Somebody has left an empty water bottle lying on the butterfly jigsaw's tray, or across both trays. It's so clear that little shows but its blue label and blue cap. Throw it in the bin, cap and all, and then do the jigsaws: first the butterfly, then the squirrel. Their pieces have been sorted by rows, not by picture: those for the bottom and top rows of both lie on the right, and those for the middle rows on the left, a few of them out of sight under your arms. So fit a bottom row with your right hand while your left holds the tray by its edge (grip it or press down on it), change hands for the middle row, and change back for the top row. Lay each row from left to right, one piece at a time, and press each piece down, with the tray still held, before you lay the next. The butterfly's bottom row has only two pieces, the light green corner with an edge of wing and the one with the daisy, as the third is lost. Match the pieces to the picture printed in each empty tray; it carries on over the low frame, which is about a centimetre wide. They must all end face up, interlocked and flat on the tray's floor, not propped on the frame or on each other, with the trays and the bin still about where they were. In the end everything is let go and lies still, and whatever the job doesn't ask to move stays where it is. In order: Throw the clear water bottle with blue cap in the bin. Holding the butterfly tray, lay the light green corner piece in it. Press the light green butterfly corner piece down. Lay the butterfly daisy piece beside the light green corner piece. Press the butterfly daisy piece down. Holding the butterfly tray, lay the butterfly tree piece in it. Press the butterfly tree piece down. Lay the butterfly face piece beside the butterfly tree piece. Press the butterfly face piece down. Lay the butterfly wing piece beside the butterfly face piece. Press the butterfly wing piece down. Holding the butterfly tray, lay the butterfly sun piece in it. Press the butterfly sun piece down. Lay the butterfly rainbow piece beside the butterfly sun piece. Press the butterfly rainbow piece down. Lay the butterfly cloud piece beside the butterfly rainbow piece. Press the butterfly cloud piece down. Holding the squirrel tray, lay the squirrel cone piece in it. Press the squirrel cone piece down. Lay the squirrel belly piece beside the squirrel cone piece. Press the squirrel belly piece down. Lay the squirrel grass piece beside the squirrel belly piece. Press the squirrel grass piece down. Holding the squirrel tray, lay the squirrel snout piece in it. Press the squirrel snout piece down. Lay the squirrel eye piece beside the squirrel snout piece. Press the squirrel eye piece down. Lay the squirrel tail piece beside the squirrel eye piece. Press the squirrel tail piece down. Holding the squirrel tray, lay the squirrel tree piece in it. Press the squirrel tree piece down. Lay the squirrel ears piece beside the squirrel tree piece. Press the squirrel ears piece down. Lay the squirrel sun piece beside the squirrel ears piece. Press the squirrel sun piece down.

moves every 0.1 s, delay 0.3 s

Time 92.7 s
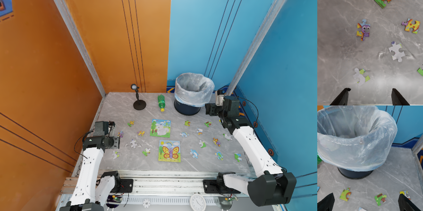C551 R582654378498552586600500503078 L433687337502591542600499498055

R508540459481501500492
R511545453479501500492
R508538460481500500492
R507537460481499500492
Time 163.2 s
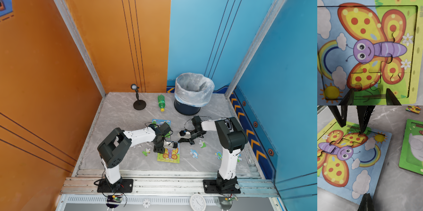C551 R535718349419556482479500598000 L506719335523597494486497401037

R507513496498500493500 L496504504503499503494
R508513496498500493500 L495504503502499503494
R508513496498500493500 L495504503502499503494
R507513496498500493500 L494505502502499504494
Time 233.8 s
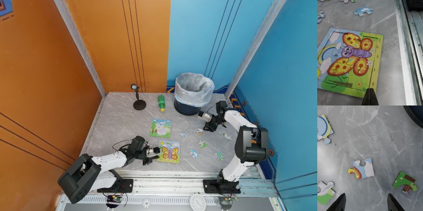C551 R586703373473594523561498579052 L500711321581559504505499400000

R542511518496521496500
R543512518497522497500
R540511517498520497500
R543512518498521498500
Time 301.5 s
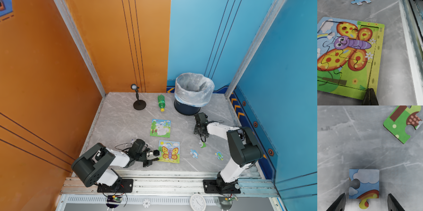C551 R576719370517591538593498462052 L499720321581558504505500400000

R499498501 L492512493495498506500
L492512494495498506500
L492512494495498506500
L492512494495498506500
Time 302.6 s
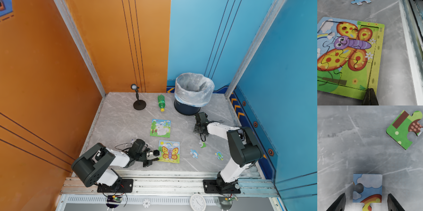C551 R576718372516590541593500463052 L499720321581558504505500400000

R500509494 L492512493495498506500
R500508494 L492512493495498506500
R500508494 L492512494495498506500
R500507494 L492512494495498506500
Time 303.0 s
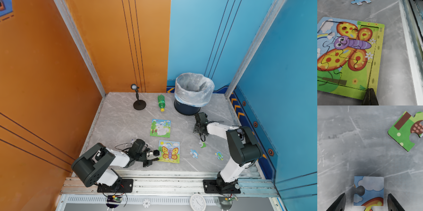C551 R576719372516589542593501463052 L499720321581558504505500400000

R500506495 L492512494495498506500
R500503497 L492512493495498506500
L492512493495498506500
L492512494495498506500
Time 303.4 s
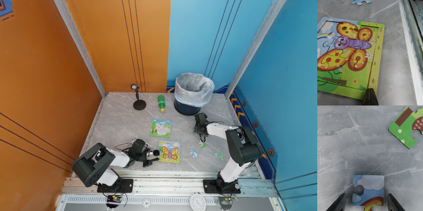C551 R576720371516590541593500463052 L499720321581558504505500400000

L492512494495498506500
L492512494495498506500
L492512493495498506500
L492512493495498506500
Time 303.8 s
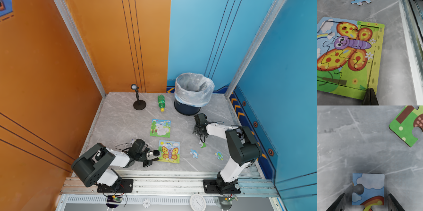C551 R576720371516590540593500463052 L499720321581558504505500400000

L492512493495498506500
L492512494495498506500
R501501499499500500495 L492512494495498506500
R501501499499500500495 L492512494495498506500
R501501499499500500494 L492512493495498506500
R501501499499500500494 L492512493495498506500
R501501499499500500494 L492512493495498506500
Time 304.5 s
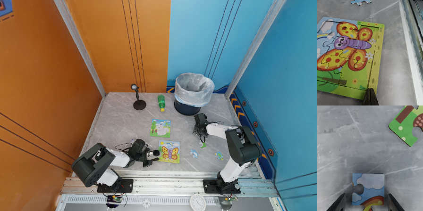C551 R576720371516590541593500462049 L499720321581558504505500400000

R501501499499500500494 L492512494495498506500
R500501499499500500494 L492512494495498506500
R500501499499499500494 L492512494495498506500
L492512493495498506500
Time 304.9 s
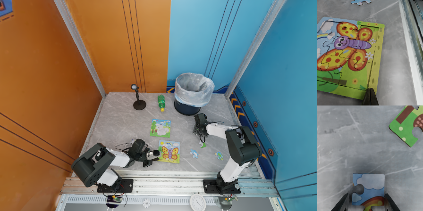C551 R576720371516590541593500462043 L499720321581558504505500400000

L492512493495498506500
L492512493495498506500
L492512494495498506500
R499492498502499501495 L492512494495498506500
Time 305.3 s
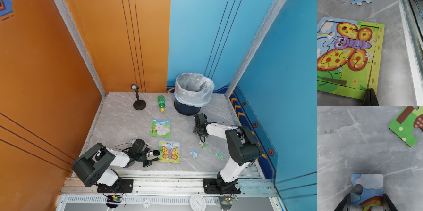C551 R576720371516590541593500462040 L499720321581558504505500400000

R499483498505499501507 L492512494495498506500
R500474498504499501500 L492512493495498506500
R500465500505500502500 L492512493495498506500
R490465500505499502500 L492512493495498506500
R480467499506497502500 L492512494495498506500
R469471493505495502500 L492512494495498506500
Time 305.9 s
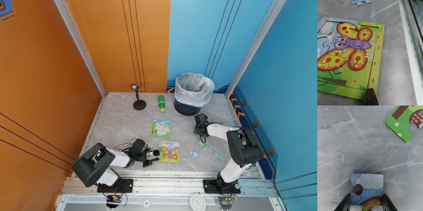C551 R576719369517590539593499462039 L499720321581558504505500400000

R463473488505496502500 L492512494495498506500
R466474489506498502500 L492512493495498506500
R467475489506499502500 L492512493495498506500
R467477489506499502500 L492512493495498506500
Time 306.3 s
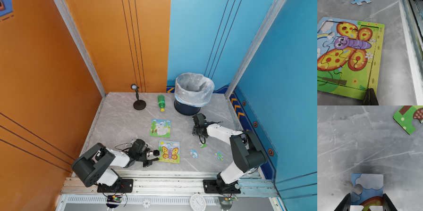C551 R568714364514591539595499470039 L499720321581558504505500400000

R464478488506499502500 L492512494495498506500
R474479494507501503500 L492512494495498506500
R473480494507501503500 L492512494495498506500
R470482493507501503500 L492512493495498506500
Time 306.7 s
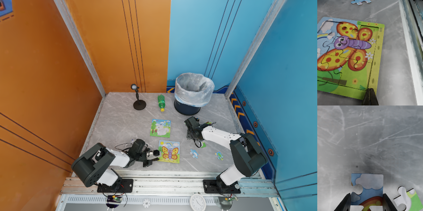C551 R557713357512592538597497477039 L499720321581558504505500400000

R463483489507499503500 L492512493495498506500
R470484494507500504500 L492512493495498506500
R473489493505501503500 L492512494495498506500
R471493492505501502500 L492512494495498506500
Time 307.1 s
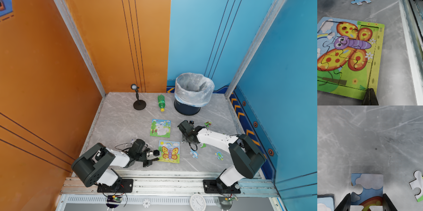C551 R547711351510592539598497482039 L499720321581558504505500400000

R465495489504500502500 L492512494495498506500
R470494492505500503500 L492512493495498506500
R476495496505501503500 L492512493495498506500
R479495498505502503500 L492512493495498506500
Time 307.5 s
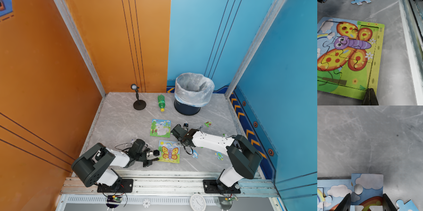C551 R538712345508592539599497487039 L499720321581558504505500400000

R479496499505501503500 L492512494495498506500
R479495499505501503500 L492512494495498506500
R485496503505502503500 L492512494495498506500
R489497506506503504500 L492512493495498506500
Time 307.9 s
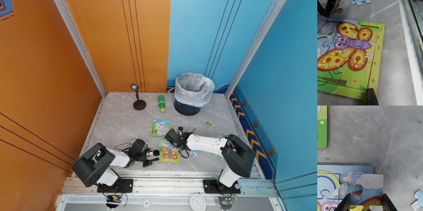C551 R531714341507592539599497489039 L499720321581558504505500400000

R491498507506503504500 L492512493495498506500
R492498507506503504500 L492512493495498506500
R493501506505502503500 L492512494495498506500
R495503505505502502500 L492512494495498506500
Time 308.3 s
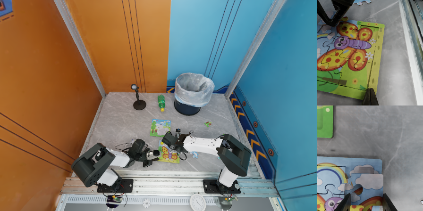C551 R529716340507592539599497489039 L499720321581558504505500400000

R496502505504502502500 L492512494495498506500
R496499505505502503500 L492512493495498506500
R496496506505502503500 L492512493495498506500
R496495506505502503500 L492512493495498506500
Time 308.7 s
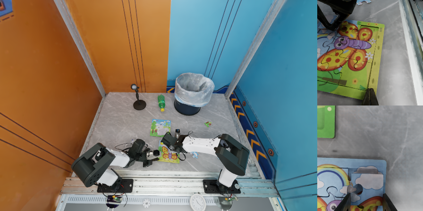C551 R528718340507592539599497489039 L499720321581558504505500400000

R496494506505502503500 L492512494495498506500
R496494506505502503500 L492512494495498506500
R497495505504501502500 L492512494495498506500
R498495503503501502500 L492512493495498506500
